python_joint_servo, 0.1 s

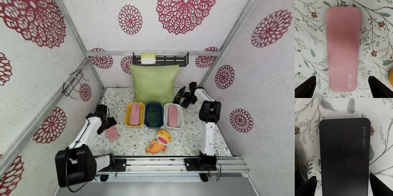R joints -6 143 124 -53 5 36, 556 -379 24, 31 -14 -94, -66 -74 -11, 85. L joints 11 75 52 -55 -6 -26, 239 363 84, 16 11 -98, 58 -81 0, 85. Camera -56 58 793, 64 -1 -77, -1 -100 0
right.servo_j([-0.102, 2.494, 2.168, -0.919, 0.093, 0.631])
right.gripper.move(0.085)
left.servo_j([0.185, 1.312, 0.907, -0.965, -0.097, -0.451])
left.gripper.move(0.085)

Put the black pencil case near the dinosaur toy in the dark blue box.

right.servo_j([-0.101, 2.495, 2.159, -0.909, 0.094, 0.636])
right.gripper.move(0.086)
left.servo_j([0.193, 1.349, 0.872, -0.896, -0.094, -0.439])
left.gripper.move(0.086)
